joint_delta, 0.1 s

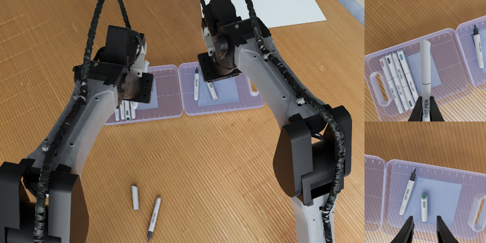R joints 14 132 118 -58 -1 4, 505 -102 76, 29 8 -95, 19 -98 -3, 31. L joints -16 117 94 -41 3 0, 474 85 91, 41 -17 -90, -29 -95 4, 11. Camera 76 22 798, 39 -4 -92, -10 -99 0

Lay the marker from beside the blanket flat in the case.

R505521498478514500501 L483529529489403347489
